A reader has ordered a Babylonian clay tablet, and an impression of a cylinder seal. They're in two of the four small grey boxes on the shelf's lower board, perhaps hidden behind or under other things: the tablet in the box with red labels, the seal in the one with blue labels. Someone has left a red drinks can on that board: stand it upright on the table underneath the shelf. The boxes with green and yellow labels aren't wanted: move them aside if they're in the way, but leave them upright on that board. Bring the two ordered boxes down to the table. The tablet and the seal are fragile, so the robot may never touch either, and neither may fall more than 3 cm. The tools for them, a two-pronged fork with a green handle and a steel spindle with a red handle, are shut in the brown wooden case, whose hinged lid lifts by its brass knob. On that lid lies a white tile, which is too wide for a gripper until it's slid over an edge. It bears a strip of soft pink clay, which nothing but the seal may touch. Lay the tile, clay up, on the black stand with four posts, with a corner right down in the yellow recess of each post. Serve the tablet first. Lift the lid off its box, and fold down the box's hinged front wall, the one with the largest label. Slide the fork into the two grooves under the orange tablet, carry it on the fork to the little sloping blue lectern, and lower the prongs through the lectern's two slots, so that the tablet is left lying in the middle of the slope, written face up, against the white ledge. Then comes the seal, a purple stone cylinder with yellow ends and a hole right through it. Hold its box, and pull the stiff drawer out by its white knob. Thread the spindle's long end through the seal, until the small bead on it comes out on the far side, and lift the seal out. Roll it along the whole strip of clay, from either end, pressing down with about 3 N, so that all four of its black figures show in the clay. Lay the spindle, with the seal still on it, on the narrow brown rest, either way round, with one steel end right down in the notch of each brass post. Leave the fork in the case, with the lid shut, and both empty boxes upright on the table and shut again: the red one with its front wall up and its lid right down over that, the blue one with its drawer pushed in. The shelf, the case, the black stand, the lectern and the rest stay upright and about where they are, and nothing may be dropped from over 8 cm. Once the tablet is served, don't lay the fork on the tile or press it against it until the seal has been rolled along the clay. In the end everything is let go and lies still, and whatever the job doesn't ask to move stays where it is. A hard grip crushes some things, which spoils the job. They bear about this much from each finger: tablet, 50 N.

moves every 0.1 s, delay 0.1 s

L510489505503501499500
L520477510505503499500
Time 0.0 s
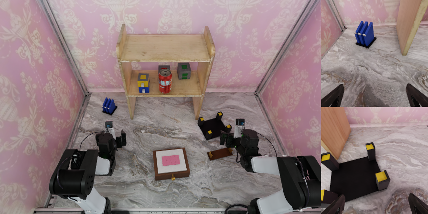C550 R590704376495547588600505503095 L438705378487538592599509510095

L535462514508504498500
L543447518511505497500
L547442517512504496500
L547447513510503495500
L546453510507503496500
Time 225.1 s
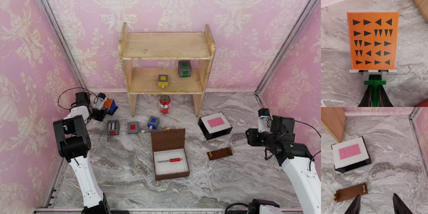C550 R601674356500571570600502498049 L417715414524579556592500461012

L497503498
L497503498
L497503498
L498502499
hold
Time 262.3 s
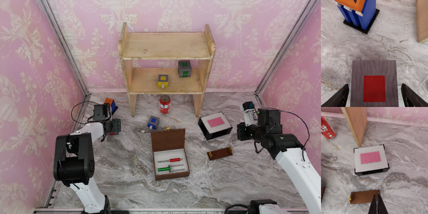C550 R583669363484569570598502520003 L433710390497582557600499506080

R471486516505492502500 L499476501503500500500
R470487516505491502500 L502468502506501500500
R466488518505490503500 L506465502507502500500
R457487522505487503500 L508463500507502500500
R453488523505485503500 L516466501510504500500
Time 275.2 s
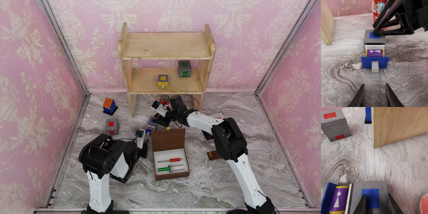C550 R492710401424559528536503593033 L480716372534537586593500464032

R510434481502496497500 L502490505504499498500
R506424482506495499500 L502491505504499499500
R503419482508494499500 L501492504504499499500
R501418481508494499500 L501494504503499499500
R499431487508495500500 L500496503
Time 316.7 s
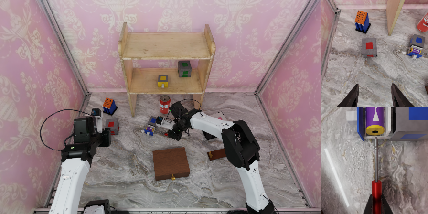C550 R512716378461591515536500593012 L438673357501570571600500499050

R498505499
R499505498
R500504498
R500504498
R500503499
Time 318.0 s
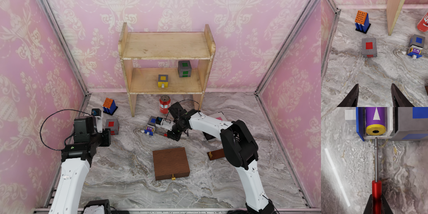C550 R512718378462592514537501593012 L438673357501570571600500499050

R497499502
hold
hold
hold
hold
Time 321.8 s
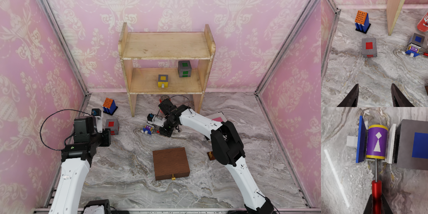C550 R501717383464592513536501593012 L438673357501570571600500499050

R493502500
R493502500
R493502500
R493503500
R493503499
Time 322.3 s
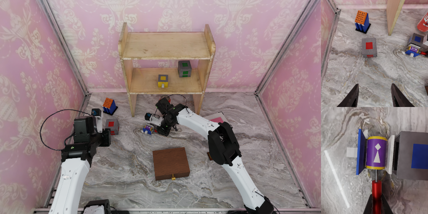C550 R498717385464592513536501593012 L438673357501570571600500499050

R496503498
R499503497
R500503497
R500503497
R500503497
R500503497
R500503497
R500503497
R500502497
R500502497
R500502498
R501502498
R501502498
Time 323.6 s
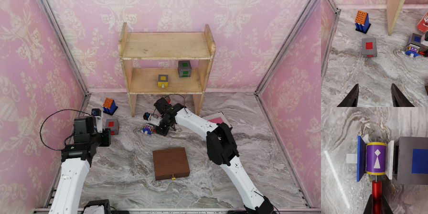C550 R497717385464592513536501593012 L438673357501570571600500499050

R501502498
R501502498
R501502498
R501502498
R501502498
R501502498
R501502498
R501502499
R501502498
R501502498
R501502498
R501502498
R502502498
R502502498
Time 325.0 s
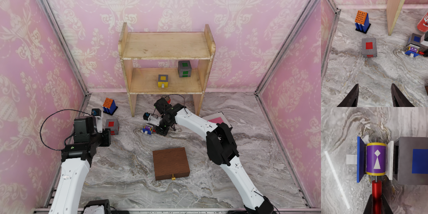C550 R496717385463592513536501593012 L438673357501570571600500499050

R502501498
R501500498
hold
R501499499
R500498499
R500498499
R500498499
R500498500
R500498500
R500498500
R499499502
R499499503
R499499503
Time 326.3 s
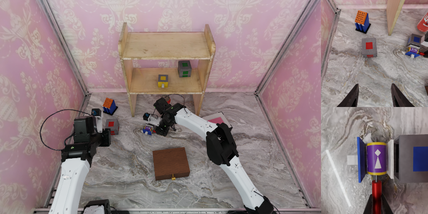C550 R496717384465593511536502593012 L438673357501570571600500499050

R499499503
R499499503
R499499503
R499499503
R499499503
R499499502
R499499502
R499499502
R499499502
R499499502
R499499502
R499499502
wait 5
R500498501
R500497501
R499497502
R498497502
R498497501
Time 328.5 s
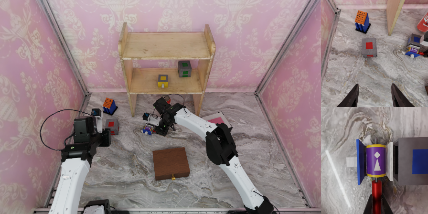C550 R496717385464592512536502593012 L438673357501570571600500499050

R499497500
R499496500
R498496500
R499496500
R499496500
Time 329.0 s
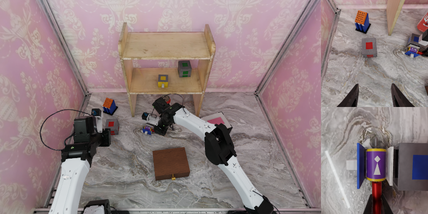C550 R494717385464592512536501593012 L438673357501570571600500499050

R499496500
R498496500
R499496499
R500496499
R501496499
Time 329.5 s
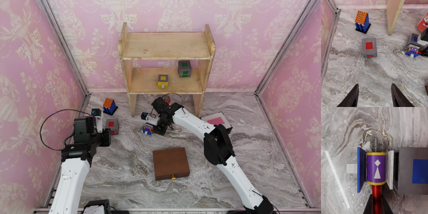C550 R494717386464592512535501594012 L438673357501570571600500499050

R501496499
R501496499
R501496499
R500496499
R500497500
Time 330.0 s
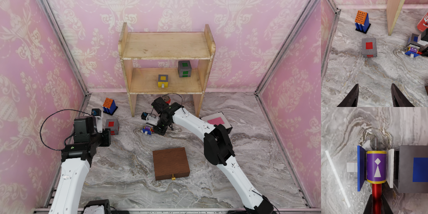C550 R494717385465593512536502593012 L438673357501570571600500499050

R500497500
R500497500
R500497500
R500497500
R500497500
R500497500
R500497500
R500497500
R500497500
R500497500
R500497500
R500497500
R500497500
R500497500
R500497500
R500498500
R500497500
R500492500
R500486500
R500481500501500501490
R498477501502500503490
R498476502503500504490
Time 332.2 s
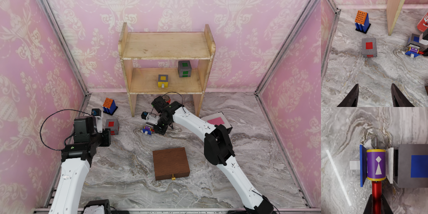C550 R495715384466593511536503593012 L438673357501570571600500499050

R497471503503500505490
R497467504504500507490
R497467504504500508490
R504467505504503508490
R510469505504505508490
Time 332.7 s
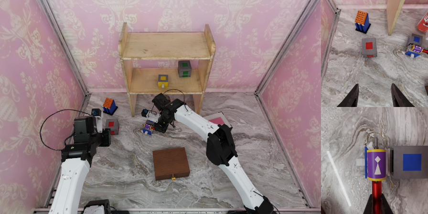C550 R495707383463592513536501593012 L438673357501570571600500499050

R522475505504510507490
R532479507504514507490
R524483510504512506490
R525483514506513506490
R527485514506514506490
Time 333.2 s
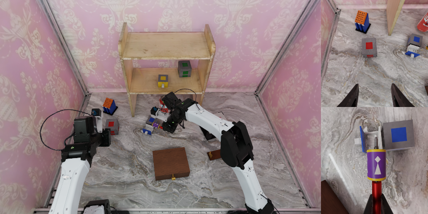C550 R507701382463591517548503588012 L438673357501570571600500499050

R529490509505514504490
R532487510505515504490
R534485513506516504490
R531486512506515504490
R534487511506516503490
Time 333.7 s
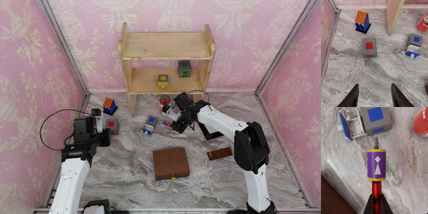C550 R522700380467591523562503579012 L438673357501570571600500499050

R536487510506516503490
R532490509505514503490
R535489510505515502490
R537489510505516502490
R534491508505515502490
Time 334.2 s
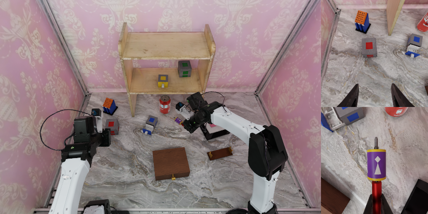C550 R534697379470591529573502568012 L438673357501570571600500499050

R537490507505516502490
R539490507505516502490
R535491507504515501490
R538492507504515501490
R540493505503516501490
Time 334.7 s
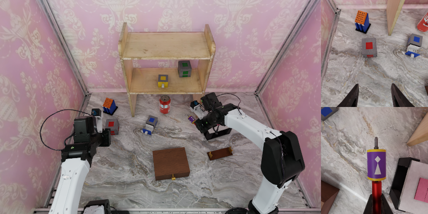C550 R550694378476591534584502554012 L438673357501570571600500499050

R537496502502514500490
R537494504503514500490
R533495503502513500490
R531497502502512500490
R524498502502510500490
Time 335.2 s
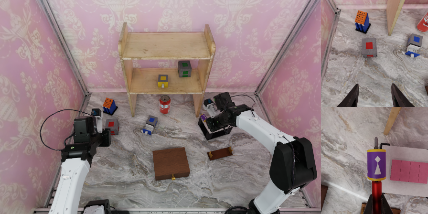C550 R564692378483591539593502538012 L438673357501570571600500499050

R518505502500508499490
R514509503499506499490
R512512503498505498490
R512514503498504498490
R510515503498504498490
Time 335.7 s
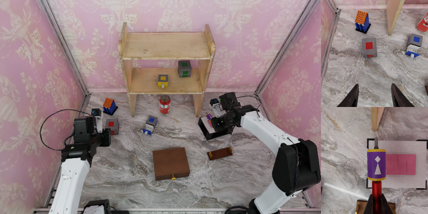C550 R569692377486591539595501532012 L438673357501570571600500499050

R508517503497503498490
R506519503497503498490
R505521503496502498490
R505521503496502498490
R505519503497502498490
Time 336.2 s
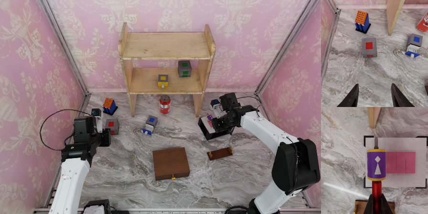C550 R570694377487592537595501531012 L438673357501570571600500499050

R505516504498502499490
R505514504498502499490
R504513504
R504513504
R504513504
R504511504
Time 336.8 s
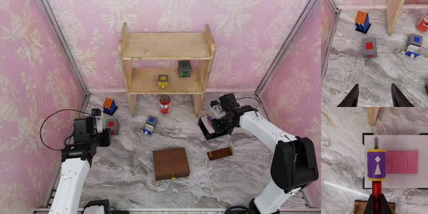C550 R570697377487593535595502531012 L438673357501570571600500499050

R503506504
R501501503
R499499503
R499499502
hold
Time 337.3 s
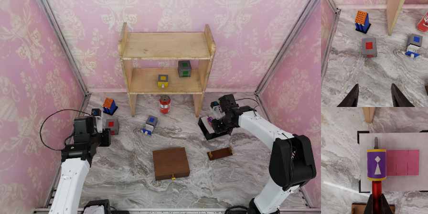C550 R571698378488593535596501529012 L438673357501570571600500499050

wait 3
R499502498
R499505498
R500507497501500500490
R500507497
R499506499
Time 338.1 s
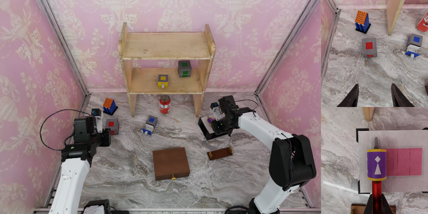C550 R571701377488593534596501529012 L438673357501570571600500499050

R499503501
R498501501
R499503500
R499502498
R499501497
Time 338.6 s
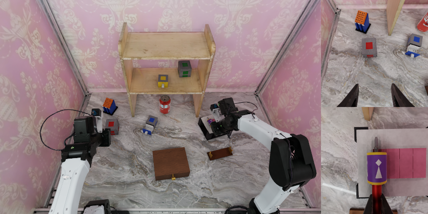C550 R571702378488592537596501529012 L438673357501570571600500499050

R500501496
R500501496
R499501496
R500501496
R500501496
R499501496
R500501496
R500501496
R500501496
R500501496
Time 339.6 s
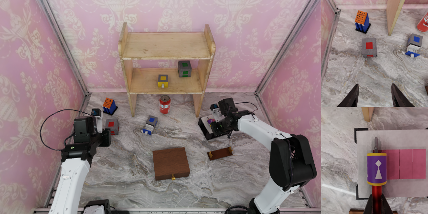C550 R571703378488592537596501529012 L438673357501570571600500499050

R500501497
R500501497
R501501497
R501501497
R501501497
R501501497
R501501498
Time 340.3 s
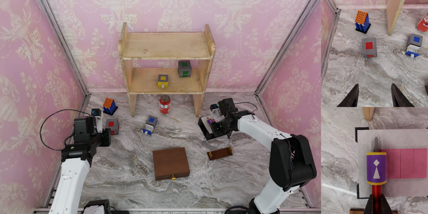C550 R571703377488592537596501529012 L438673357501570571600500499050

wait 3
R499501499
R498501499
R501501500
R504501501
R508501502
R511501503
R513501504
R514501505
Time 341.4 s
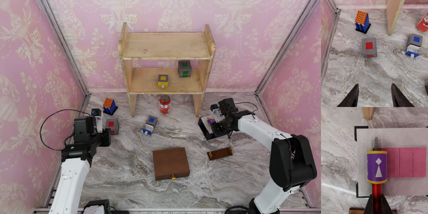C550 R572702377488592536596501529012 L438673357501570571600500499050

R513501505
R512501506
R512501506
R513500507
R513501508
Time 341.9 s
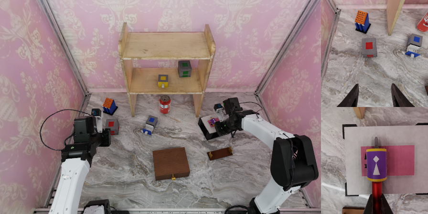C550 R576703378488592536596501529012 L438673357501570571600500499050

R513501508
R512501509
R511501509
R512501511
R512503513
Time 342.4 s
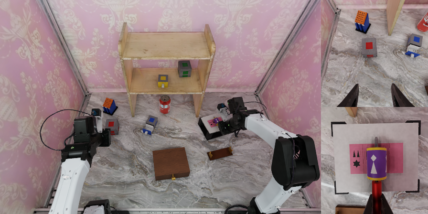C550 R581702378489593536596501529012 L438673357501570571600500499050

R511503513
R510503513
R510503513
R511503513
R509503512
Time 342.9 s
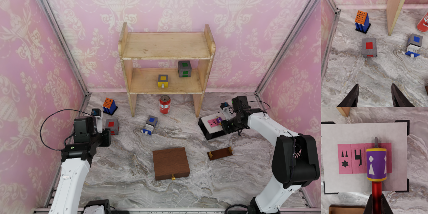C550 R585702380489593535596501529012 L438673357501570571600500499050

R509503512
R508503512
R508503512
R509503512
R509503513
